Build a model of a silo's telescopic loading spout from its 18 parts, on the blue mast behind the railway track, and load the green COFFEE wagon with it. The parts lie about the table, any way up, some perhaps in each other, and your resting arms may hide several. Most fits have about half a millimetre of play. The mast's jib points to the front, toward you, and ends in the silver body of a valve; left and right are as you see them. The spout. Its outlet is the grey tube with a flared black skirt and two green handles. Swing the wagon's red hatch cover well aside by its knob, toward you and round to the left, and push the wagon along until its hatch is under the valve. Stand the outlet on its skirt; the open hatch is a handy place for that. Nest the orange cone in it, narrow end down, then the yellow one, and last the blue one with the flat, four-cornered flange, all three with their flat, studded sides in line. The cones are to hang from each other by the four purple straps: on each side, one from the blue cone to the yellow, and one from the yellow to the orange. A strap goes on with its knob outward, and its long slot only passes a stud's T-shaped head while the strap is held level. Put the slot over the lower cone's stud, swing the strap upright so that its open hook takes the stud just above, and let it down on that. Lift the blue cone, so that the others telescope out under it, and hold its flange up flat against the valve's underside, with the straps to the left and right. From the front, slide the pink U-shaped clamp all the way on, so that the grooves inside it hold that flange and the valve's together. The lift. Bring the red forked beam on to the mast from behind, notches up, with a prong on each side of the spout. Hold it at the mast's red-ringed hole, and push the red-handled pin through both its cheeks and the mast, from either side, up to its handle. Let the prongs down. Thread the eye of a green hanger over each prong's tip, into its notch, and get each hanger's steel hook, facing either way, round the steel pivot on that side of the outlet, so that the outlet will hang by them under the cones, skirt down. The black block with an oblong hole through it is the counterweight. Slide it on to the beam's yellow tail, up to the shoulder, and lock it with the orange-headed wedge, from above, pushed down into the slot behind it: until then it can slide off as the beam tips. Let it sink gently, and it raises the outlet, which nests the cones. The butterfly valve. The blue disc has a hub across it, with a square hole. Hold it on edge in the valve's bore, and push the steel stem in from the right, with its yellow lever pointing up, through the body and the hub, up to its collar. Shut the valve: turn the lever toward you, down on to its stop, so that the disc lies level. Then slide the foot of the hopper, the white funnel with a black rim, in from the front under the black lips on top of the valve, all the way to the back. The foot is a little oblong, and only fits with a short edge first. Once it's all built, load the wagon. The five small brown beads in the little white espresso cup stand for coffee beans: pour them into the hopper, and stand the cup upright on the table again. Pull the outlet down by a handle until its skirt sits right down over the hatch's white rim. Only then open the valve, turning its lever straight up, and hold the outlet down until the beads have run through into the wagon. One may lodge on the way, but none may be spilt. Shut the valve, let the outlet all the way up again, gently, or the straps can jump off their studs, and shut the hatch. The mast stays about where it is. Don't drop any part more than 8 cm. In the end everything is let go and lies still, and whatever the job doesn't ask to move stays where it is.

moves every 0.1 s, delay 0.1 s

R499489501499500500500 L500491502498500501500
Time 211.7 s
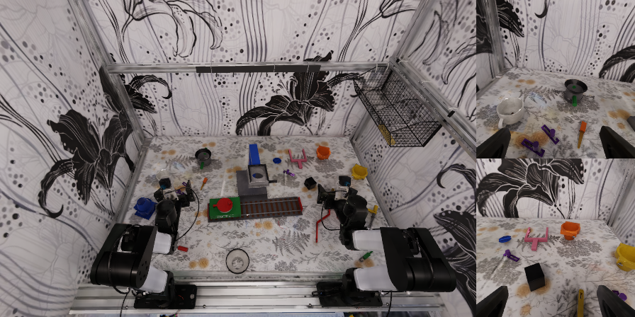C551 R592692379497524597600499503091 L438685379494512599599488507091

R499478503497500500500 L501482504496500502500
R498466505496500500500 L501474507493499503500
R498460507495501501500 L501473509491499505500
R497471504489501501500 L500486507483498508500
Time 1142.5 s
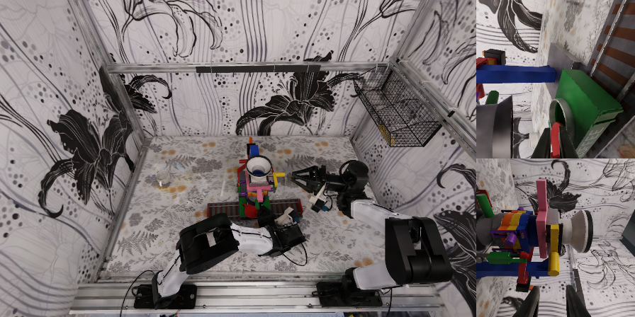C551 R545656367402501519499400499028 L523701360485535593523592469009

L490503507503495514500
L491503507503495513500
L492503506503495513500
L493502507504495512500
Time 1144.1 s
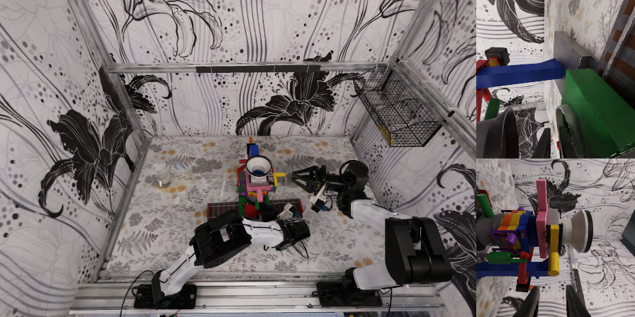C551 R545656367402501519499400499028 L522702365471527592509596474009

hold
hold
hold
hold
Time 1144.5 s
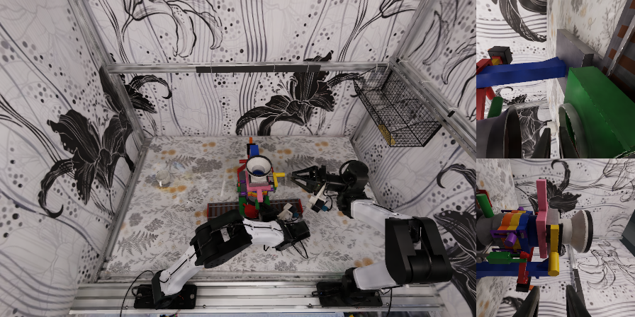C551 R545656367402501519499400499028 L521702365470525592508597476009

hold
L503499496
L505497492
L509494480
L510491469
L510490459
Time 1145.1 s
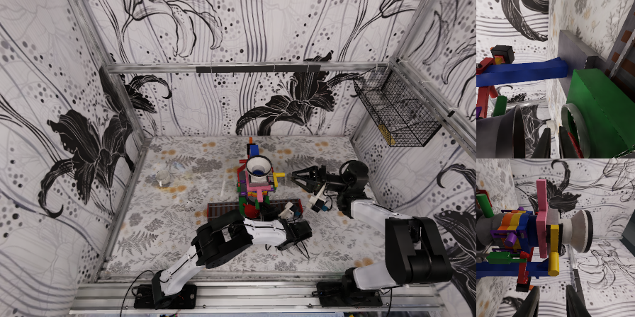C551 R545656367402501519499400499028 L523700364469526592510597476009

L506489456498501503500
L483490464493497503500
L463490472488493502500
L453491478484491500500
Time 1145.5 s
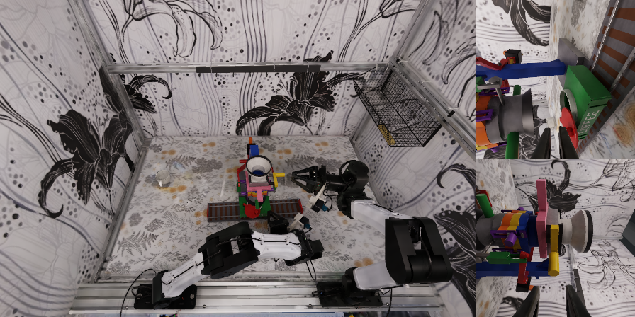C551 R545656367402501519499400499028 L528697352472526592510596476009

L449484479482492496500
L451480478481493492500
L454482478481495491500
L456488477478497488500
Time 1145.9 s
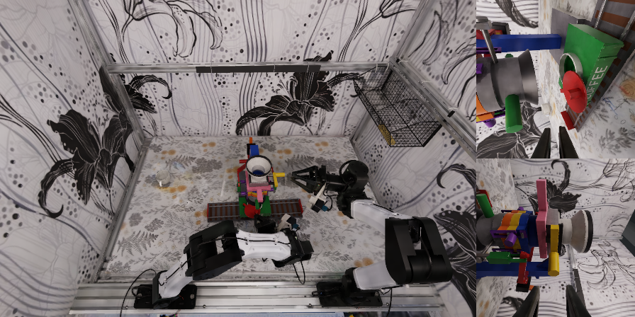C551 R545656367402501519499400499028 L514692346467539586515592464009

L457494476476499486500
L470499481480500489500
R498514494496502500493 L479501483482502488500
R497528489491504500493 L484506484483504488500
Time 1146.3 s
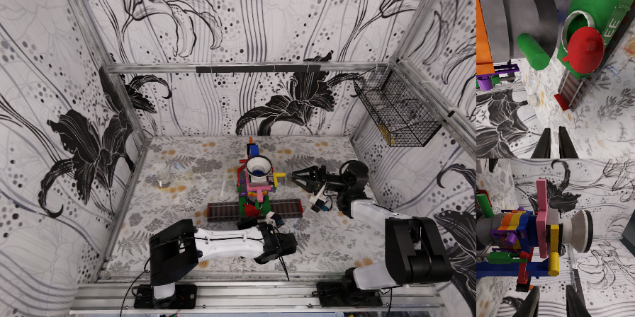C551 R545657366402501519499400499027 L502687342471556578528583451009

R497535486489505501500 L481508483483504489500
R489532487491507500494 L484504485484505487500
R481528489493508500495 L489503486484505485500
R477529490493509500500 L489506485484506485500
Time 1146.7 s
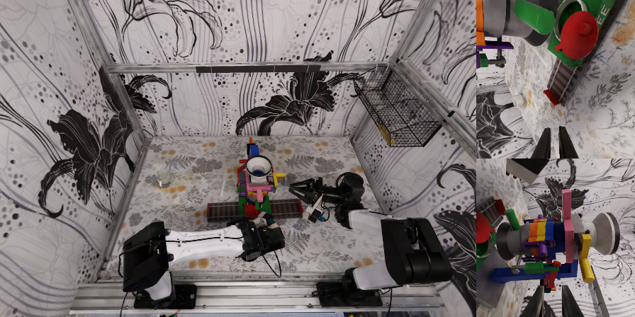C551 R543669361403504522499401511018 L496687339480567571536572441009

R476530491496511499493 L492506486485507484500
R477531494498512498493 L495506487486507484500
R477530494501513497500 L497505488486508483500
R486516500503511499500 L501505490489507487500
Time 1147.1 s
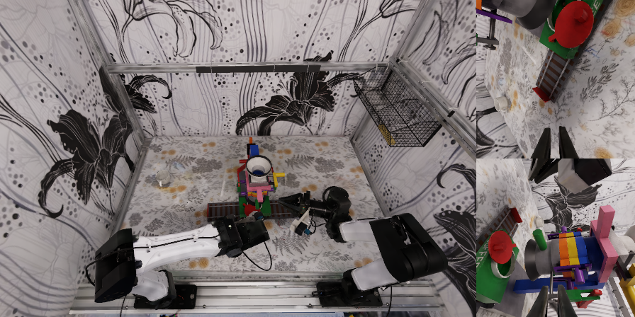C551 R535681355404509527497402519011 L491687337491577564545560434009

R487515500507509497500 L503504490490508486500
R485516498510506495500 L504504491490508485500
R479525490511503493500 L501504491490508483500
R486518493509503495500 L504502492492508486500
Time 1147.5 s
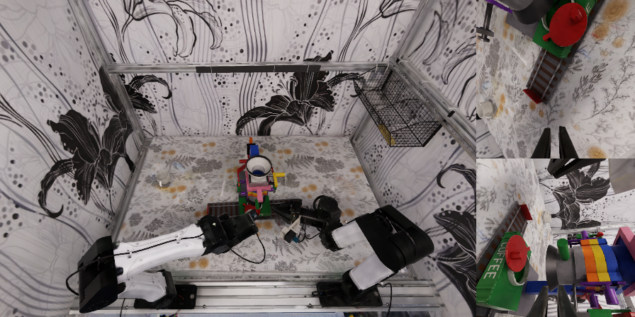C551 R529689352406513533492402518011 L488687337502582558550549429009

R485517495510502494500 L507500493493509484500
R481515495511501494500 L508500494493509483500
R475523490510498493500 L505499495493509480500
R482515495508499495500 L505495498494510476500
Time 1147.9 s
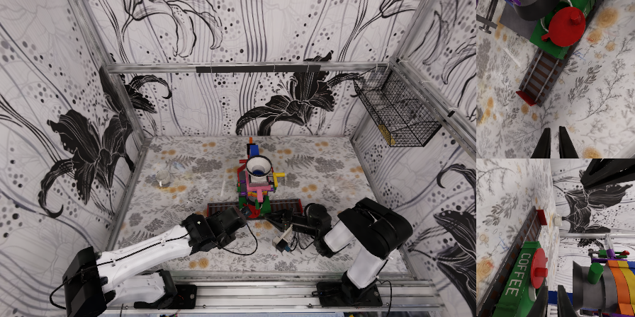C551 R523698348407520532484402513011 L486687337513584553555539426009

R491502503508501498500 L506492501495511472500
R496489508508502502500 L505490506497511470500
R496488506507501502500 L505487509500512468500
R496489504505501502500 L502483512503512467500
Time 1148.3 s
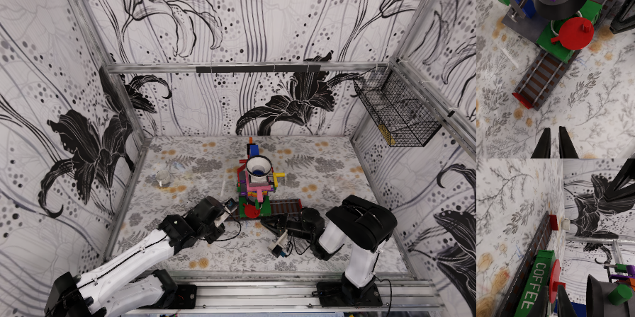C551 R521703347408524532479403511011 L481687341530581550564523426009

R496490504505500502500 L500480514506512467500
R496491503504500502500 L496476515510512468500
R497492502503500502500 L497475512513512472500
R498495500 L499475508514512476500
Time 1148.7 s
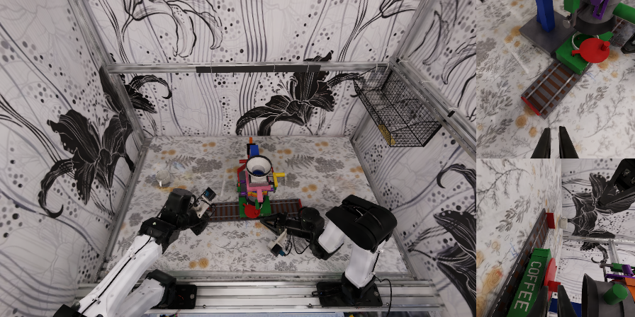C551 R520702348408522533480402508011 L471685348546570554572506431009

R499497500 L503476504515513480500
R500498500 L504477501514512484500
L504480499514512487500
L505481498513511489500
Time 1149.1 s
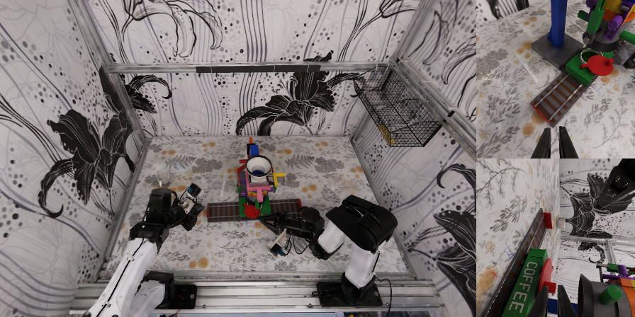C551 R520701348408521533480402507011 L466682352556559559573499432009

L505484497512510491500
L506485497511510492500
L505486496511509493500
L504486497511509493500
